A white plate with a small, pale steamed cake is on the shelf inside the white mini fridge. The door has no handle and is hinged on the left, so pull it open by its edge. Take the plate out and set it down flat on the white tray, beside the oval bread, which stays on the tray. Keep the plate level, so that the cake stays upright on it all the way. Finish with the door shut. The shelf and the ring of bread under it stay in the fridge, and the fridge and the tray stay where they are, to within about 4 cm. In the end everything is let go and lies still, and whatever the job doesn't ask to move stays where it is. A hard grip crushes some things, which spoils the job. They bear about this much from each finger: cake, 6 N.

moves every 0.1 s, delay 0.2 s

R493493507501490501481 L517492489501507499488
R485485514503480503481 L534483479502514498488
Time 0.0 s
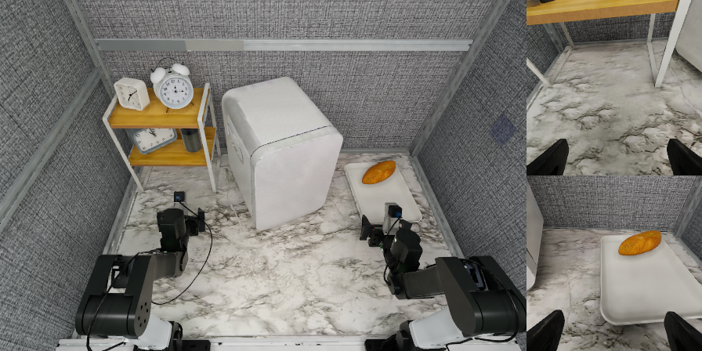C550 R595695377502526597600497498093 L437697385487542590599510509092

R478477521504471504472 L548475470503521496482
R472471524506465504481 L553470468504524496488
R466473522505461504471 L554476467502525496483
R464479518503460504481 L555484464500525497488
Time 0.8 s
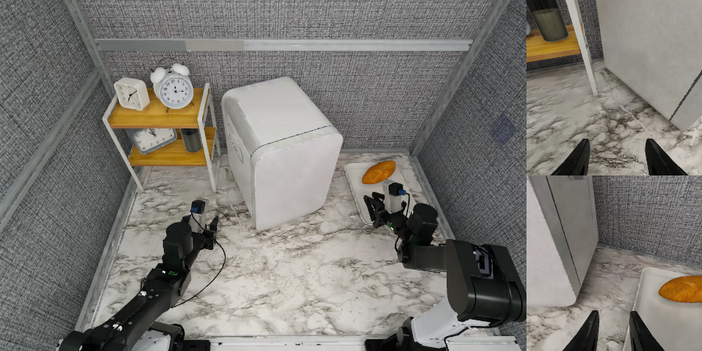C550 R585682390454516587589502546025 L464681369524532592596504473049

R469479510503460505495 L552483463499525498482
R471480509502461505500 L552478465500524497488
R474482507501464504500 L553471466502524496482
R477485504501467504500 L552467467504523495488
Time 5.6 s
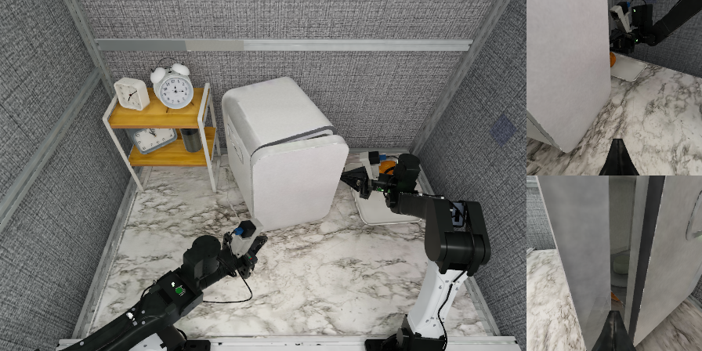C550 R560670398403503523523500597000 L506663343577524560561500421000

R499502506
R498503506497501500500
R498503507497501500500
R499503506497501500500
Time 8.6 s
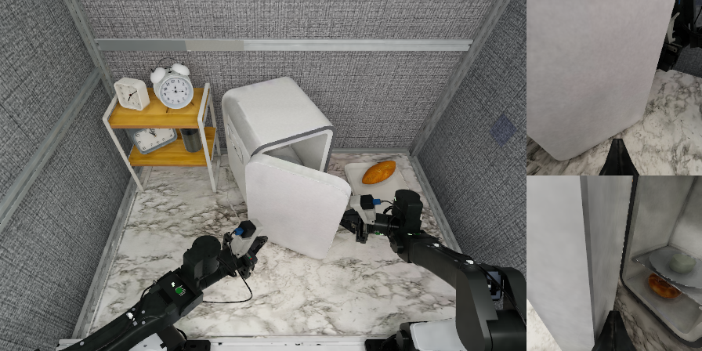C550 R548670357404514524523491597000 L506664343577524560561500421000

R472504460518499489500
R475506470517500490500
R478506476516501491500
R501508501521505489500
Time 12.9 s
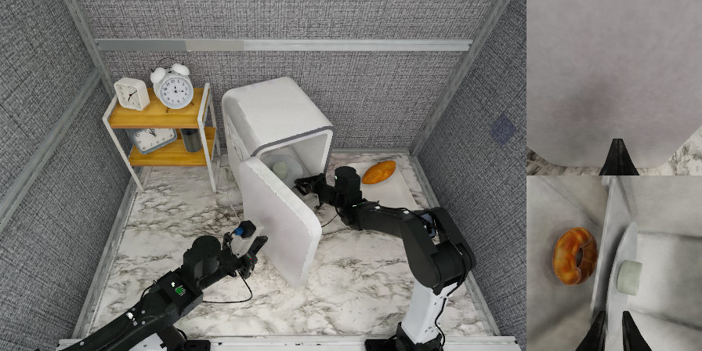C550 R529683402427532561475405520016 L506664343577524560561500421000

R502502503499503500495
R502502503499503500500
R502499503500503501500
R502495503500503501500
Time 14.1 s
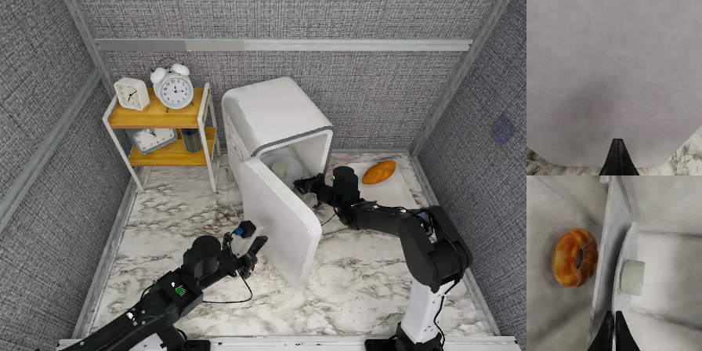C550 R528684402428533561476405522004 L506664343577524560561500421000

R502489503503502501497
R502489502503501501497
R501489501
R501490501
R500490500
R499490500
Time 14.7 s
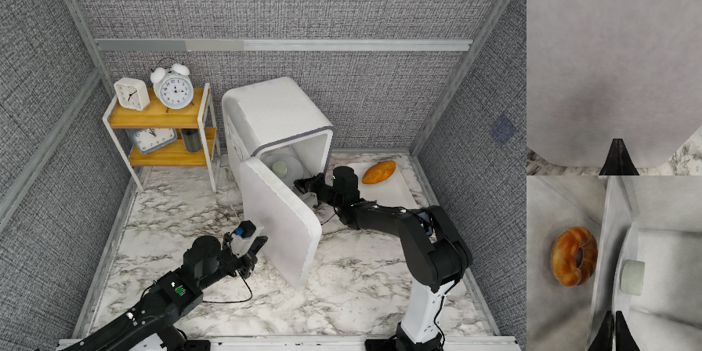C550 R529684403429533562476405522004 L506664343577524560561500421000

R499490499
R499492500
R499495500
R498498500
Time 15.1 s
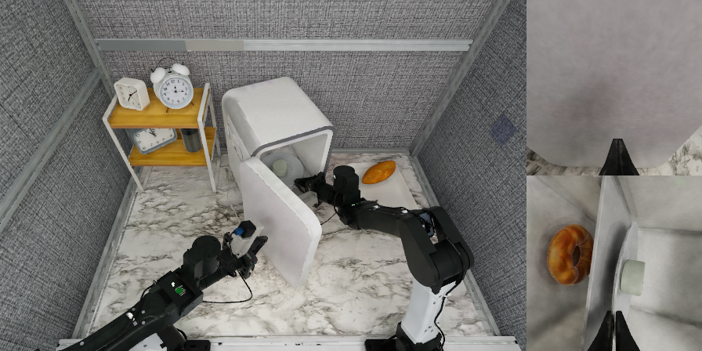C550 R529683403429532563477405521004 L506664343577524560561500421000

R498499500
R498499500
hold
hold
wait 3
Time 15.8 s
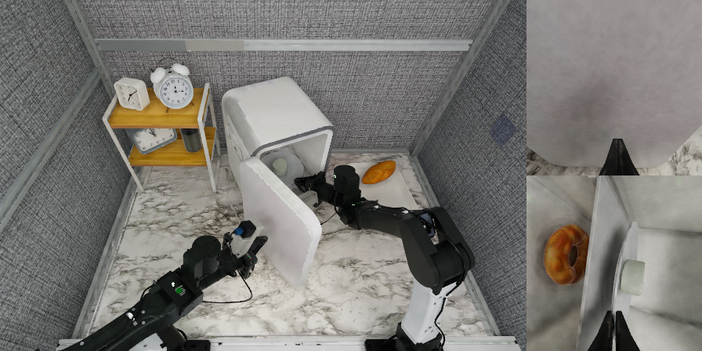C550 R529682403428531563477405520004 L506664343577524560561500421000

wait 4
R505502488
R511501477
R518502459
R523500447
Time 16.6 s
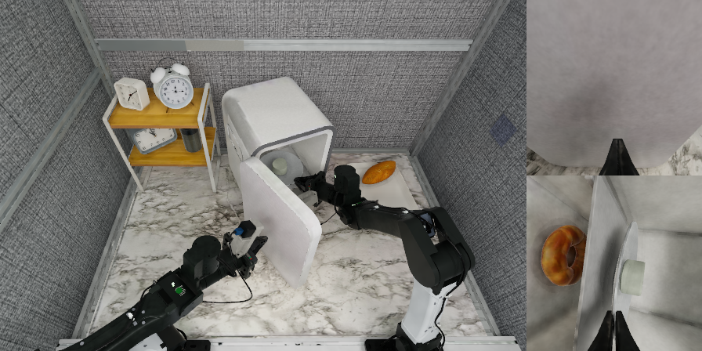C550 R529682401428530563477405520004 L506664343577524560561500421000

R527498443
R531499443
R539503448501504500497
R546508452500507500497
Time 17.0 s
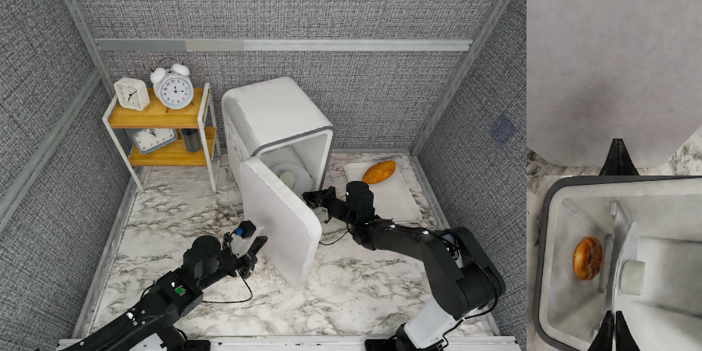C550 R535681386428530562477405520004 L506664343577524560561500421000

R553512462499509500497
R558516469499510500497
R562520484498514499497
R564526494496517499497
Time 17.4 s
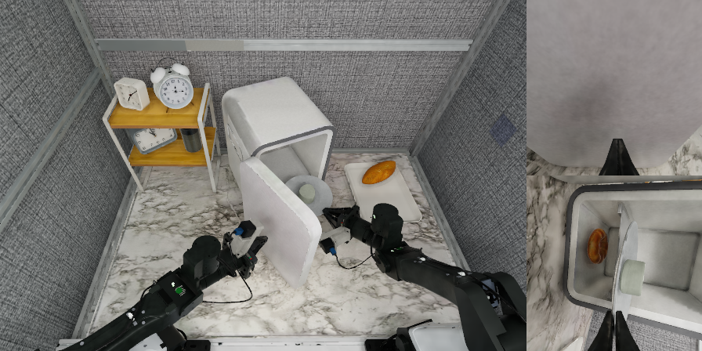C550 R551679372432527568481404519004 L506664343577524560561500421000

R564530505496519499497
R565532512496521500497
R565536515496521500497
R564538516496521500497
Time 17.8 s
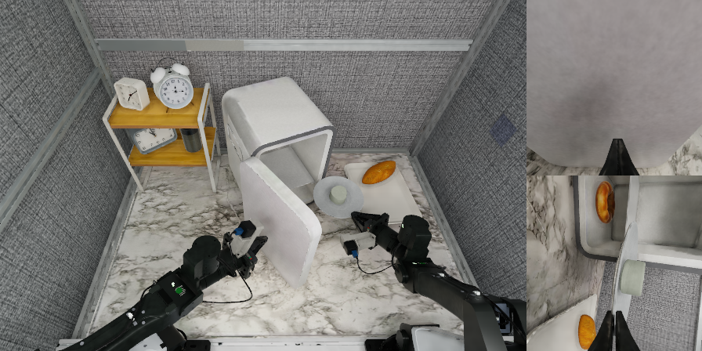C550 R576684373451527583486404523004 L506664343577524560561500421000

R564538516497521500497
R564537517498521500497
R564534518499522499497
R565530520500523499497
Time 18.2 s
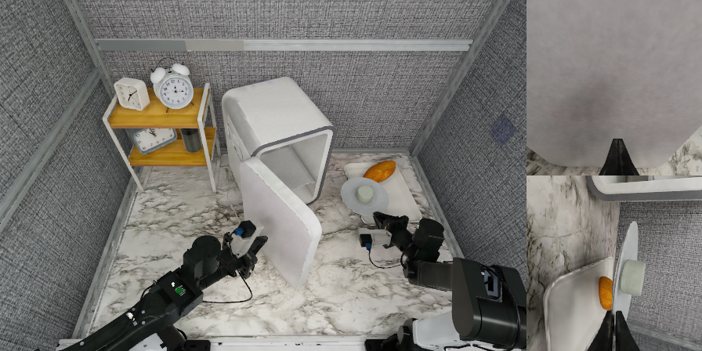C550 R594694379468530590492405529004 L506664343577524560561500421000

R553521518501517498497
R542519513501511499497
R526515506500505499497
R516515502
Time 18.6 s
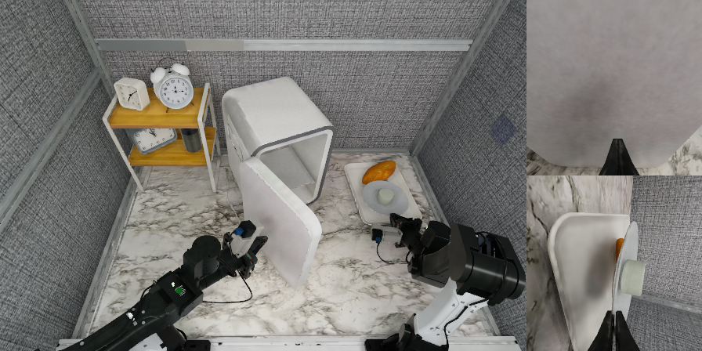C550 R613704385486532594497405532004 L506664343577524560561500421000

R505513498
R500512496
R499512495497499501497
R499513494497500501497
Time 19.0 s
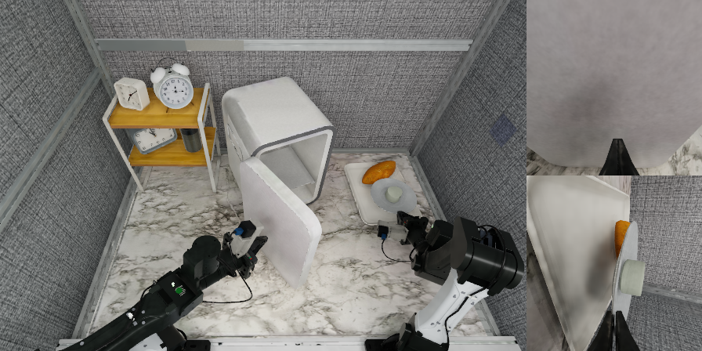C550 R618705388489530595497405530004 L506664343577524560561500421000

R500514494496500501497
R500514494496500501497
R500512494496500501497
R499510495497500501497
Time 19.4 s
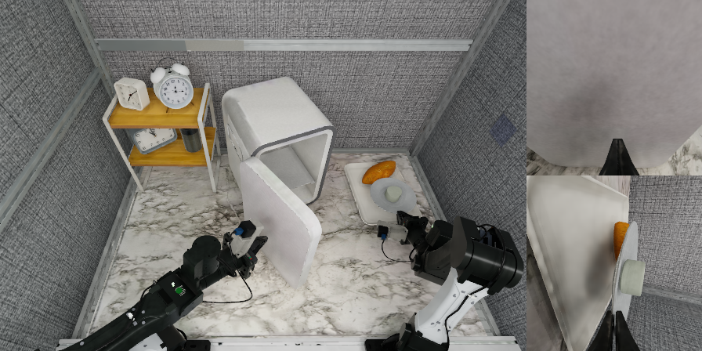C550 R618705388489530595497405530004 L506664343577524560561500421000

R498507495497500501497
R498507496497500501497
R498505496
R499504497
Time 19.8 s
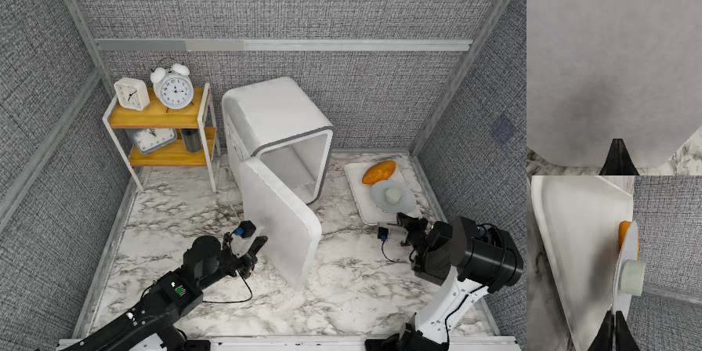C550 R619707387489531594497405531004 L506664343577524560561500421000

R499502498
hold
hold
hold
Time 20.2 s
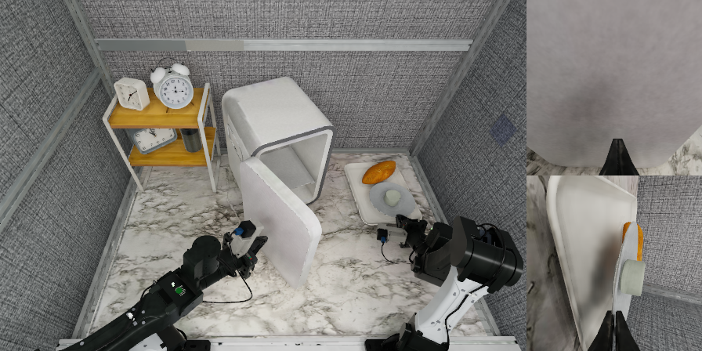C550 R618708386489533594497406533004 L506664343577524560561500421000

R500497501
R500497501
R500497501
R500497501
R500497501
R500497501
R500503504498500500497 L516499502501494500500
R501509507495500499497 L531499505501488500500
R502513510494501499497 L545496517501481499500
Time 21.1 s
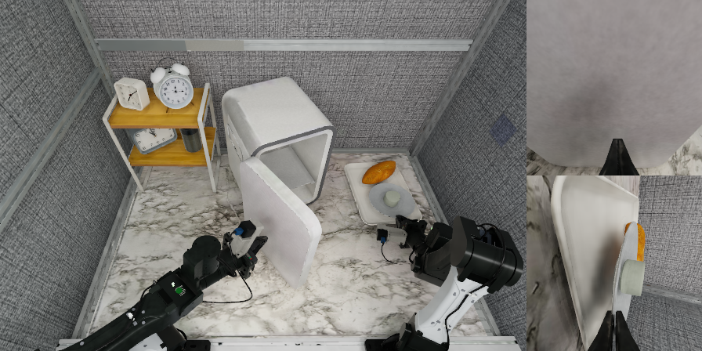C550 R618709386489534593498406534004 L506664343576524560562500421000

R502514512494501499497 L545490536502473497500
R501515511495501499497 L541479553505467494500
R501518508495501500497 L537475560507465492500
R501518505496501500514 L531473566508464491500
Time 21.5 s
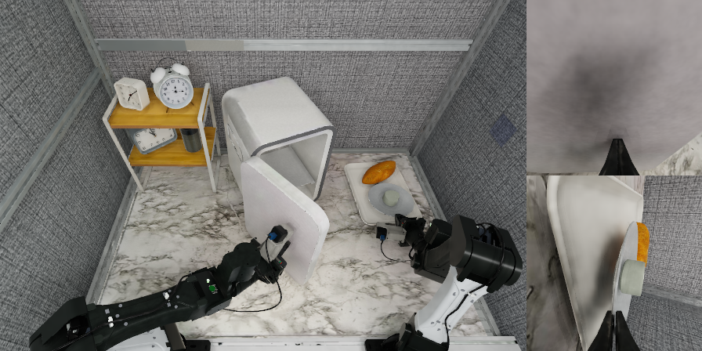C550 R618710388489537592497407537004 L522670344568531566569503428000

R501514504497500500506 L526475568507464491500
R501509503493500499511 L517477568507466492500
R501511502487500499505 L510480567506468493500
R500511494487501500505 L500486562505471494500
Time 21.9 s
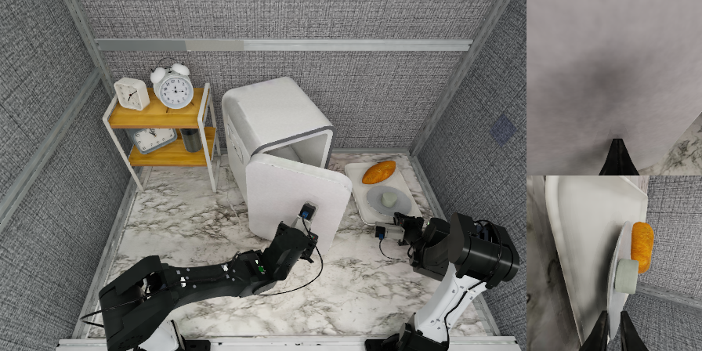C550 R618711389489538592496407538012 L535668363546527585587505451000

R500510486489501501500 L494491557503473496500
R500512479491501501500 L489496546502478499500
R500516474491501502500 L488499538501482500500
R501508472491501503500 L487502530500486501500
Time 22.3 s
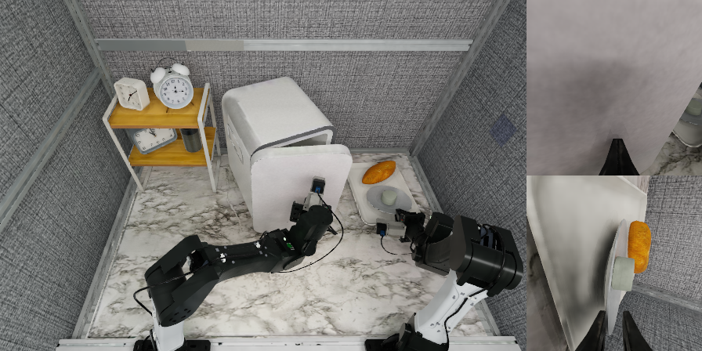C550 R619709390490541591494409541017 L539664381524521595597501475000

R501498472492500503500 L488504525500489501500
R499487474492500504520 L488505523499491502500
R496484475491499504520 L488505522499491502500
R494489477489499506534 L490505517499493502500
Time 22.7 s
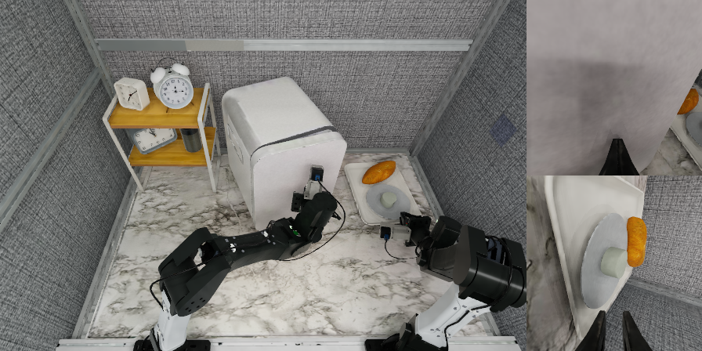C550 R620703384492540591492409540021 L537663389515519597599500485000

R494495479487499507524 L492506512499494502500
R496505483486500507513 L494506508499495502500
R497509488487500506500 L495506507499496502500
R497516490488500506500 L501506492499496502500
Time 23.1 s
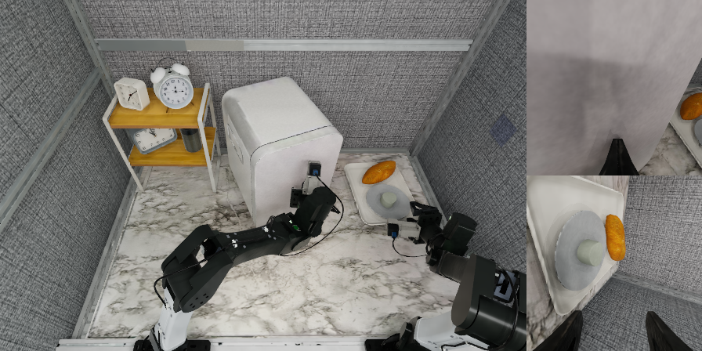C550 R620690380492538592491408538059 L535662392511520597599501488000

R498519492489500506500 L508506477499496502500
R499518493490500505500 L512506467499496501500
R499515495492500504500 L516505462
R500514496493500504500 L510504470
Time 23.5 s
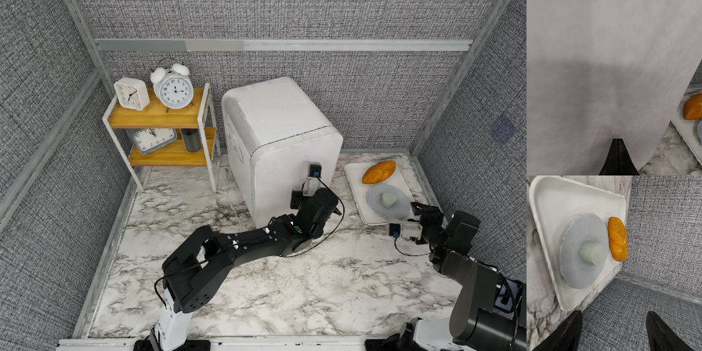C550 R620690379491542590493410542060 L537663388509520598600501491000

R500512496493500504500 L502503480500497501500
R500512497494500504500 L497501490500497501500
R499511497495500503500 L495501495500497502500
R498511497496500502500 L495502497
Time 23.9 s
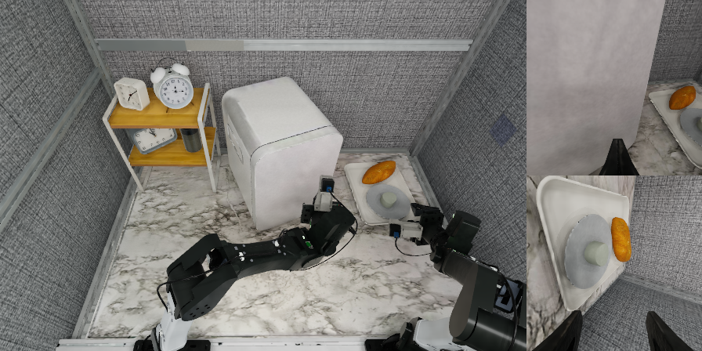C550 R620690378490544589494410544060 L541664380509520598600501490000

R499508498497500501500 L496502497
R499504499 L497502497
L497502497
L498501497
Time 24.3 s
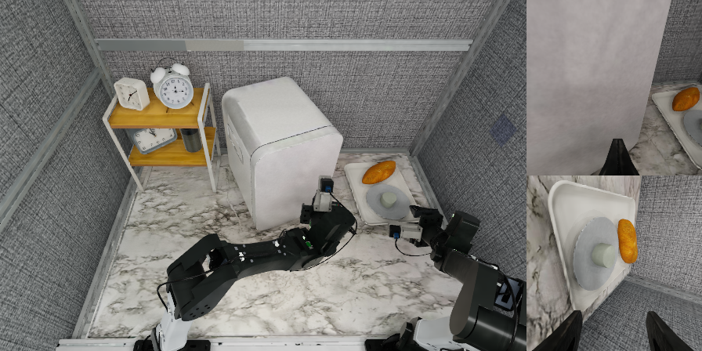C550 R619693377489548587496412548060 L540663380507519598600501492000

L498501497
L499500497
L500499498
L500496499
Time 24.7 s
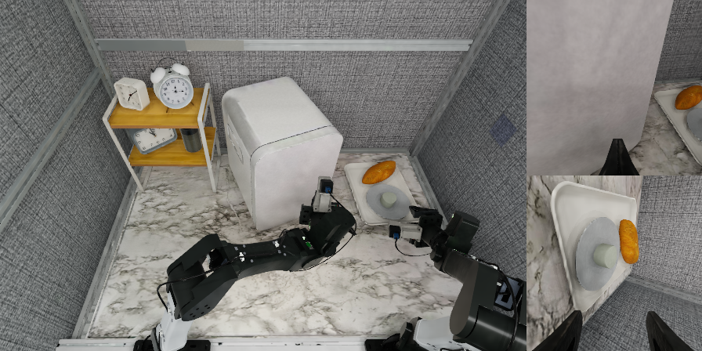C550 R619693377489548587496412548060 L540664380506520598600503493000

L500495500
L500496500
L500496500
L500496500
L500497500
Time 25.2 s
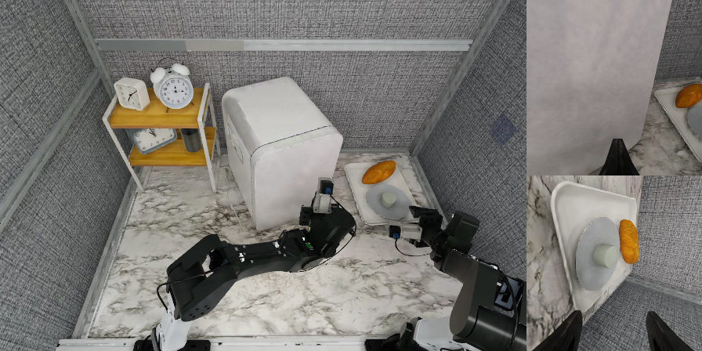C550 R619693377489548587496412548060 L540665379506520598600503493000

hold
hold
hold
hold
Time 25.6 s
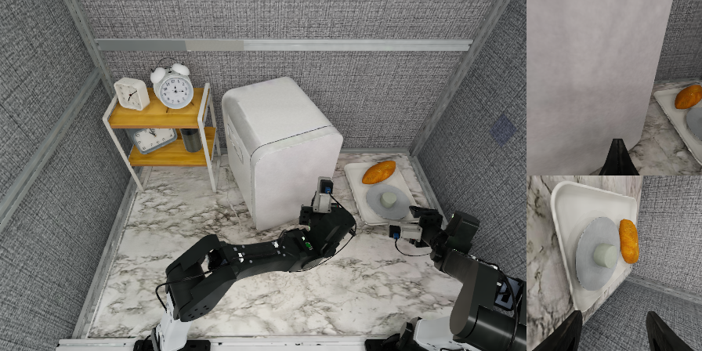C550 R620693377489548587496412548060 L540664379506520598600503493000

hold
hold
hold
hold
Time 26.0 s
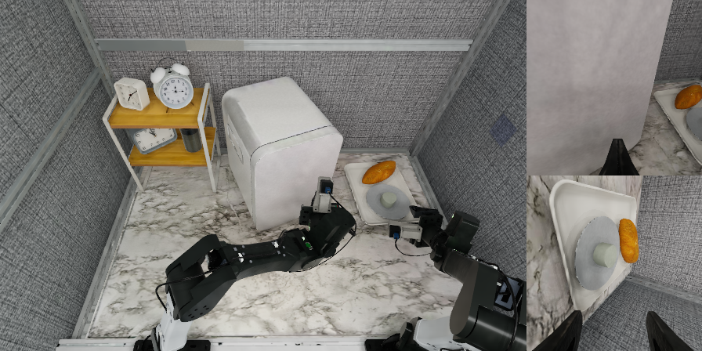C550 R620693377490548587496412548060 L540664379506520598600503493000

hold
hold
hold
hold
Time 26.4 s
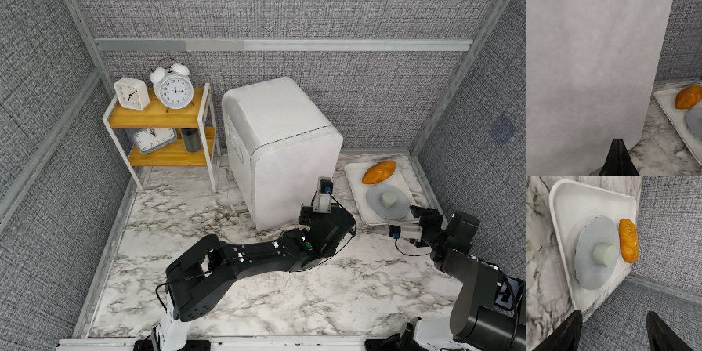C550 R620693377490548587496412548060 L540664379506520598600503493000

hold
hold
hold
hold
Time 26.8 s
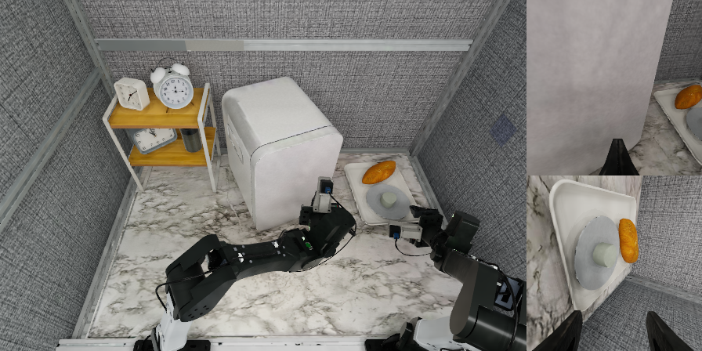C550 R620693377490548587496412548060 L540664379506520598600503493000

done
